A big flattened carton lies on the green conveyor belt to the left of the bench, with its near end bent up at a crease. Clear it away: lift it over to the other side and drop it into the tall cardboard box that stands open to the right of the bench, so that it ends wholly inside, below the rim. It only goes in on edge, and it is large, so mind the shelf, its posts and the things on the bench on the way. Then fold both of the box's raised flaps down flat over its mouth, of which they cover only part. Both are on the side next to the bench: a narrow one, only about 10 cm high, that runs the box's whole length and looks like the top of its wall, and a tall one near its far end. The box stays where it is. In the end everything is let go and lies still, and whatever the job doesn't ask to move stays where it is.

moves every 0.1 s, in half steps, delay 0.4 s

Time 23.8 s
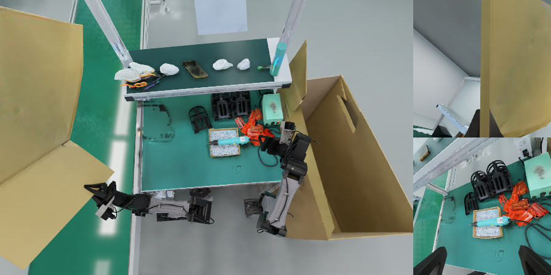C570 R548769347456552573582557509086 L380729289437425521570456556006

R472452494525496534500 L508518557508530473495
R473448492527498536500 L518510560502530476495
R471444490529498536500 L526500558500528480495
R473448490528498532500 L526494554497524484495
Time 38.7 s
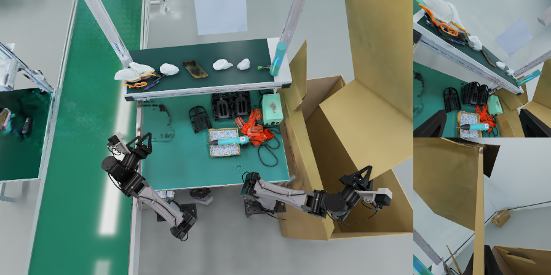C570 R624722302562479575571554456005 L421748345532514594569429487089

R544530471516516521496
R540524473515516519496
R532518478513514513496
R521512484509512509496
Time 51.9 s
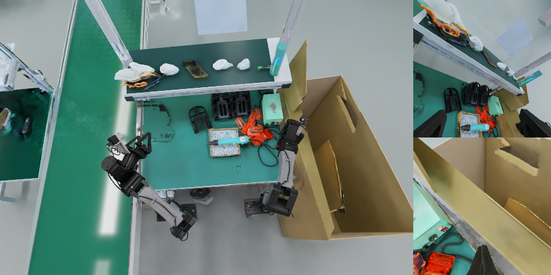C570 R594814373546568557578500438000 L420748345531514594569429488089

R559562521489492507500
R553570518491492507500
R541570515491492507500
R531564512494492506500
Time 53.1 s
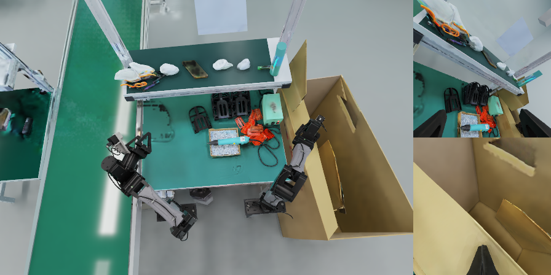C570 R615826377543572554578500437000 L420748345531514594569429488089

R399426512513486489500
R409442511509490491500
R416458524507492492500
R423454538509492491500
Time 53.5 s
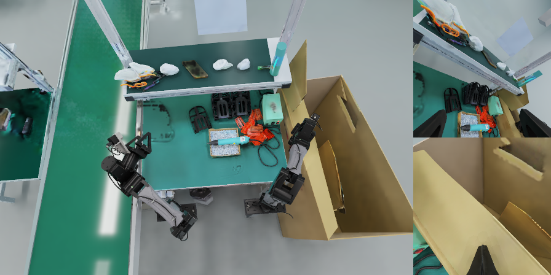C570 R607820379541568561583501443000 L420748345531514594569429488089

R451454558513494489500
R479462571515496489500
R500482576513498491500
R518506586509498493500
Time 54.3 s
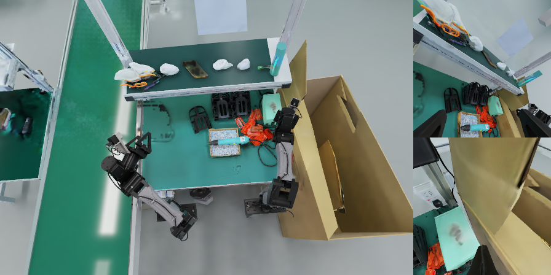C570 R583799395535552578591501458000 L420748345531514594569429488089

R595526519490502503500
R571534509488500503500
R564556509481498507500
R564572507477498508500
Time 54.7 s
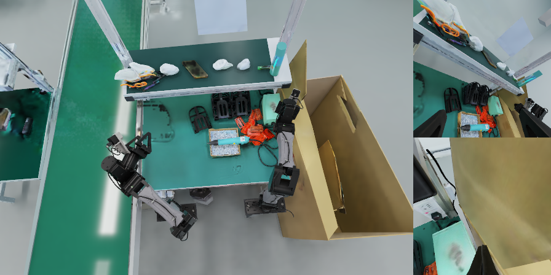C570 R588799406536549579591500459000 L420748345531514594569429488089

R580584506473502510500
R568582501475502508500
R562590499475500510500
R558598498475500510500
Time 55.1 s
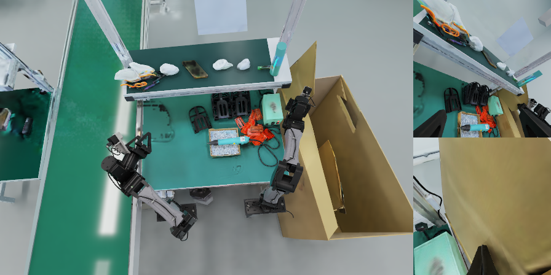C570 R601798408537551578590501456000 L420748345531514594569429488089

R564608499475502512500
R552602498477502512500
R544608495475502512500
R539614495475500514500
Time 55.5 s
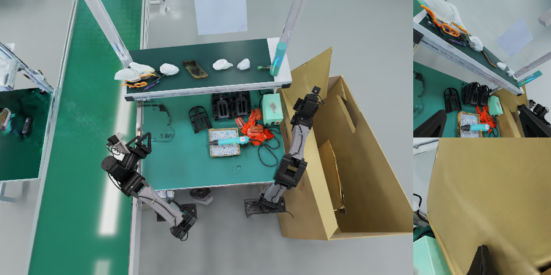C570 R611804409538556573588500453000 L420748345531514594569429488089

R540624495475502514500
R533614492477500514500
R525610492477500514500
R517604491479500512500
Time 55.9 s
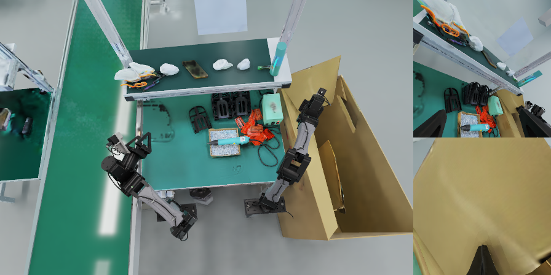C570 R619813409539563567587500450000 L420748345531514594569429488089

R513594493483500513500
R511594491483500511500
R509588491485500511500
R507582492487500509500
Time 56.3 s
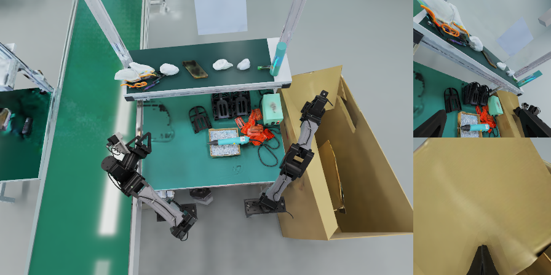C570 R624823409538569562585500448000 L420748345531514594569429488089

R505576492489500507500
R505574492491500507500
R500526476491500507514
R495482460491500507513
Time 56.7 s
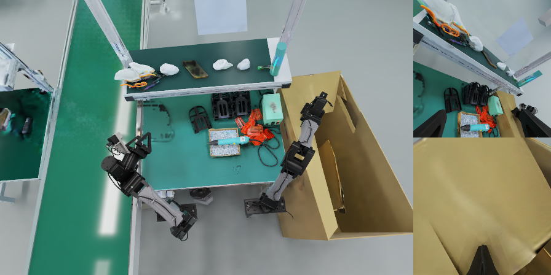C570 R625829409537572559585500448000 L420748345531514594569429488089

R485444437491500507533
R478404420494500506523
R467378409498498504540
R457386402498498504530
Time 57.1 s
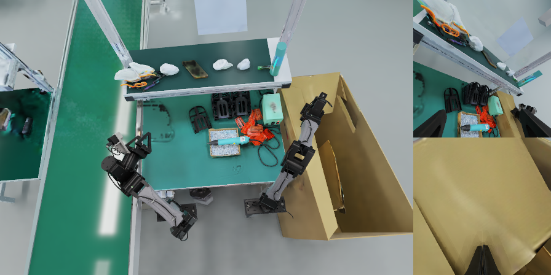C570 R625830409536573558585500448008 L420748345531514594569429488089

R446416394491496507540
R440448387485496511529
R454496414481496513517
R472528444481498513500
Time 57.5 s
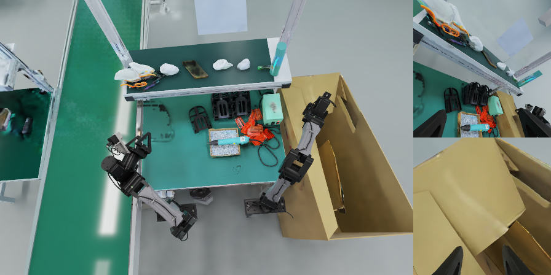C570 R622812400538571559585500447055 L420748345531514594569429488089

R486552469481498513500
R492558479483498511500
R495554484485498509500
R497550486487498509500
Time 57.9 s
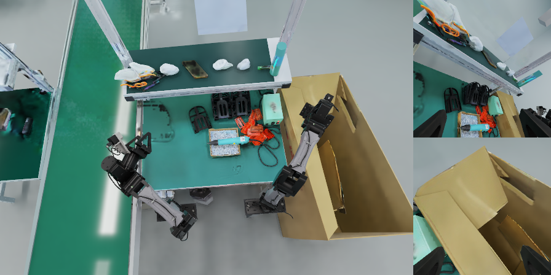C570 R615794388538569561585500447091 L420748345531514594569429488089

R497540488489498507500
R498526494494498506500
R498518500
R500512502
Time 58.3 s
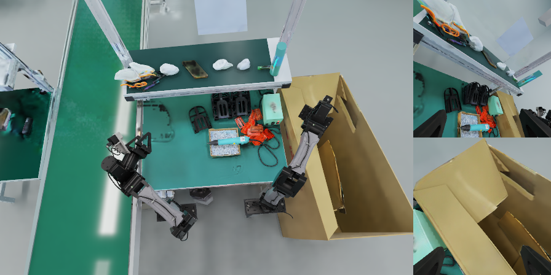C570 R614796386537572559585500447091 L420748345531514594569429488089

R502510502
R502510502
R502508502
R500506502
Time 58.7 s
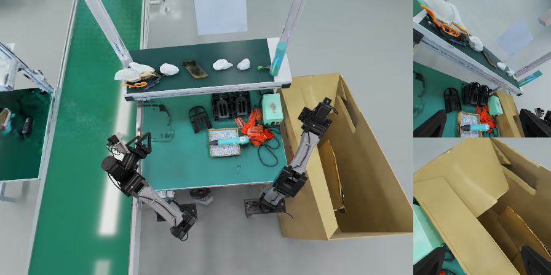C570 R614799385534575557585500448091 L420748345531514594569429488089

hold
hold
hold
hold
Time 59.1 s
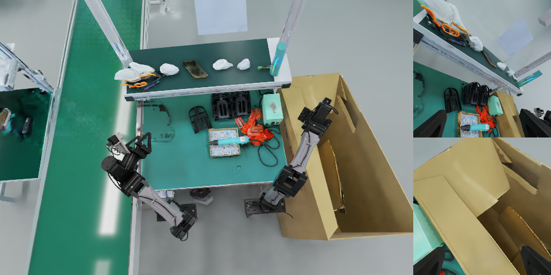C570 R614800385534575556585501448091 L420748345531514594569429488089

R502528504502502498460
R505558510504506498460
R505550510504506496460
R512538521509506493460
R520534530515506491460
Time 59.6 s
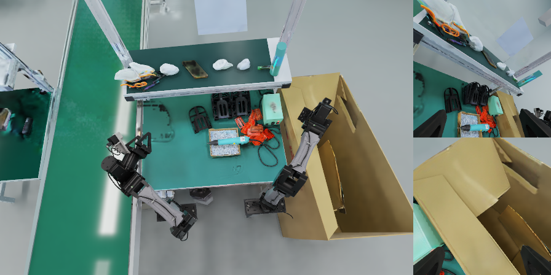C570 R614802385534576556585501448074 L420748345531514594569429488089

R520552530513506491476
R518570527511506493494
R520568532511506493500
R520542532513506491500
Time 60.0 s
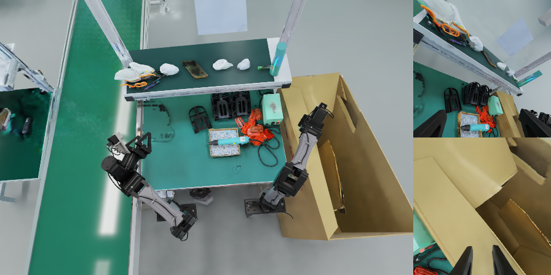C570 R613813384532578553585500448015 L420748345531514594569429488089

R520530530515506491500
R516534523515506491500
R511540515508506495500
R507548509504506496500
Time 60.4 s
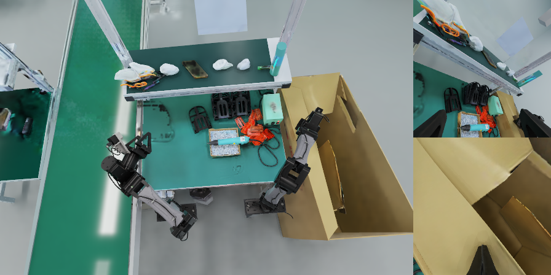C570 R614828385532579552585500448000 L420748345531514594569429488089

R504552502
R500500500500500500500
R500500500
R500502496
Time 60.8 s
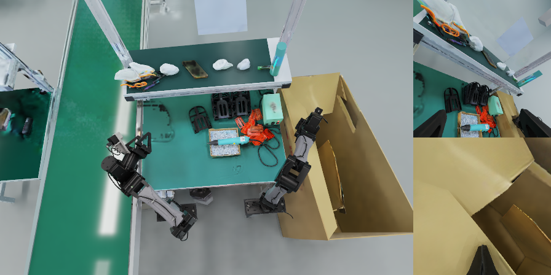C570 R616829388535573558585501447000 L420748345531514594569429488089

R496502498
R500484504492500503500
R503466510487498507500
R517466537488498505500
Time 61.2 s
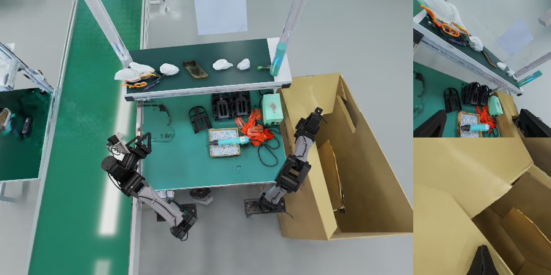C570 R616829389536572559585501447000 L420748345531514594569429488089

R529470562494500504500
R526484558
R526508556
R527514560
R529508564
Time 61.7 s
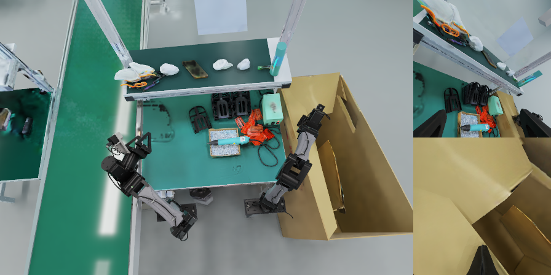C570 R618826392534575556585501447000 L420748345531514594569429488089

R522516554
R515524541
R508524531
R508518531506500494500
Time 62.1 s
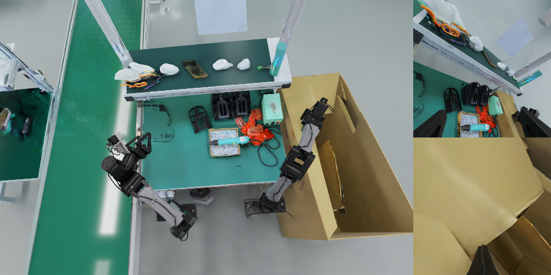C570 R624830402533578554585500447000 L420748345531514594569429488089

R504516526508500495500
R502522522506500496500
R501526518
R499532514
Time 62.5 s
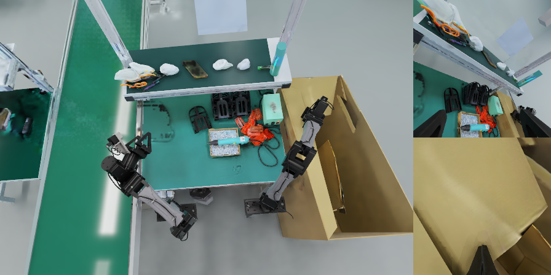C570 R626835404532579553585500447000 L420748345531514594569429488089

R497534514
R495534512
R495536510
R493536508
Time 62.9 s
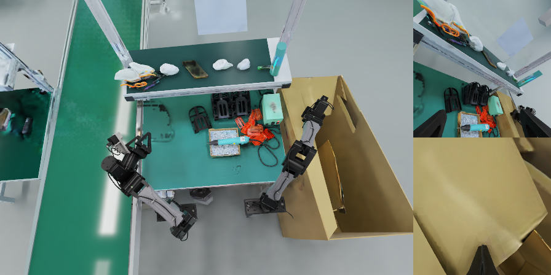C570 R626835406534577555585500447000 L420748345531514594569429488089

R490498497498500502514
R487462487498500502510
R480428474498500502521
R469396464498498502512
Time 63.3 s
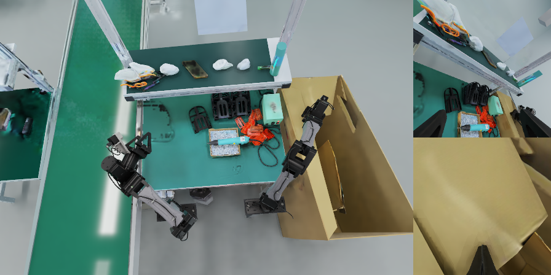C570 R627835406534576556585500447000 L420748345531514594569429488089

R462366449500498502531
R462340445506498498525
R473362464510498495537
R471370458510498495524
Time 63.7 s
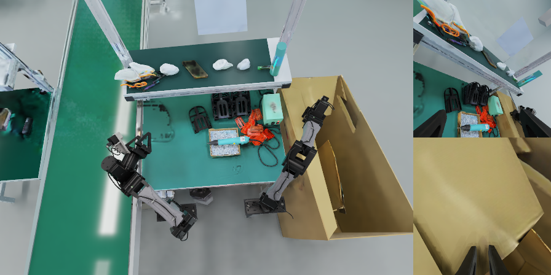C570 R627834404534577554584500446019 L420748345531514594569429488089

R466382449506498496513
R457382431504498498523
R450372420506498496523
R461398439506498496512
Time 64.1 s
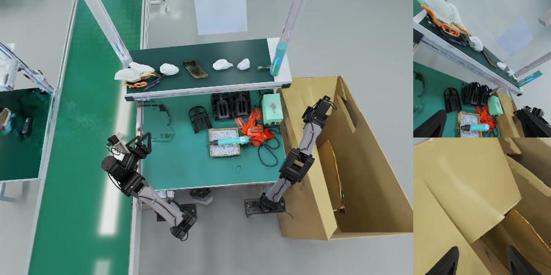C570 R622820397533578553585500447063 L420748345531514594569429488089

R471436460
R483472481
R489488489
R491484491
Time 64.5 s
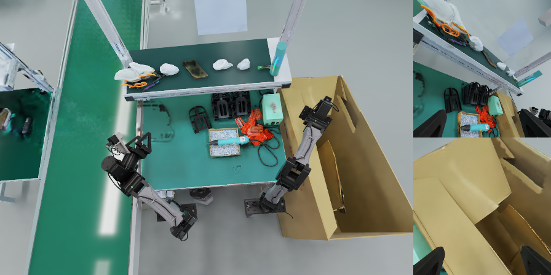C570 R617806389533577554585500447091 L420748345531514594569429488089

R492482495
R494480496
R496480496
R498480498506500496500
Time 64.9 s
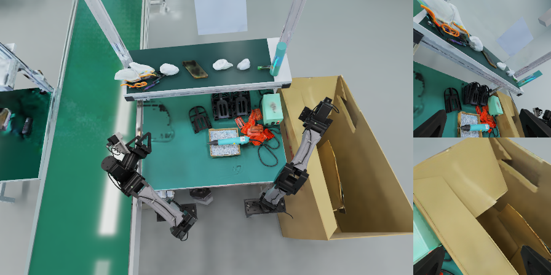C570 R615802386533577554585500447091 L420748345531514594569429488089

R498480498506500496500
R498486500
R502494502
R502502504
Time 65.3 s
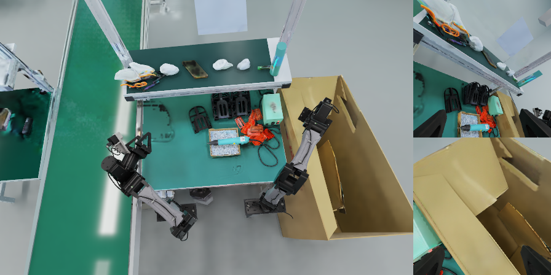C570 R615802385533578554585500448091 L420748345531514594569429488089

R504504504
R504504504
R504500504
R504500504
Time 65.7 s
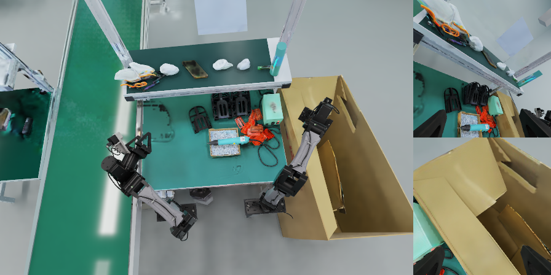C570 R614800384534576555585500448091 L420748345531514594569429488089

R502500504
R502500504
hold
hold
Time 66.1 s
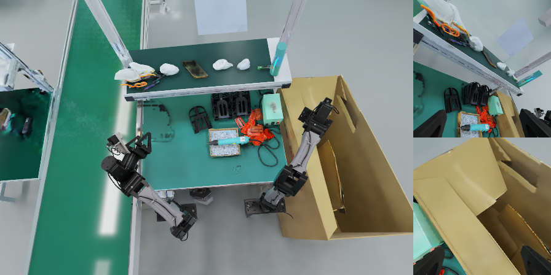C570 R614800384534577555585500448091 L420748345531514594569429488089

hold
hold
hold
hold
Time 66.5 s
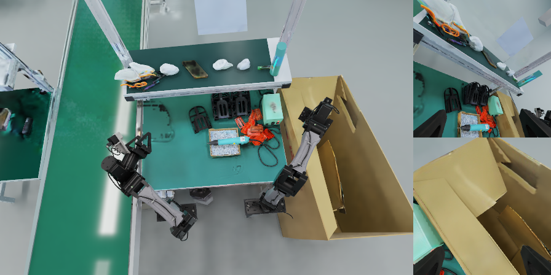C570 R615800385534576556585500448091 L420748345531514594569429488089

hold
hold
hold
hold
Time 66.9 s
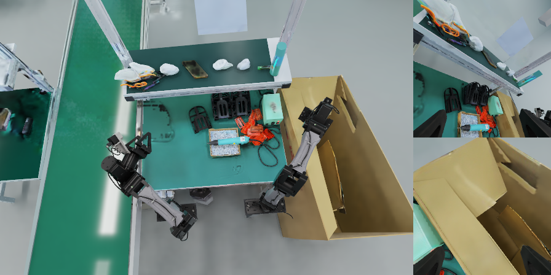C570 R615800385534576556585500448091 L420748345531514594569429488089

hold
hold
hold
hold
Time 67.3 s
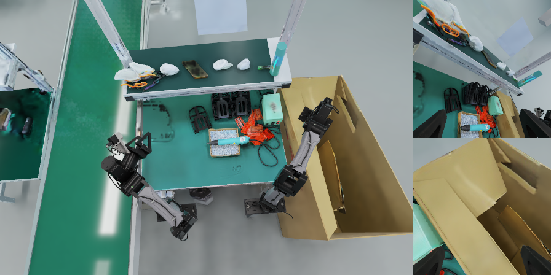C570 R615800385534576556585500448091 L420748345531514594569429488089

hold
hold
hold
hold
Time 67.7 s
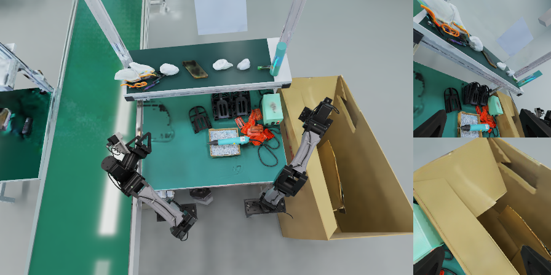C570 R615800385534576556585500448091 L420748345531514594569429488089

done
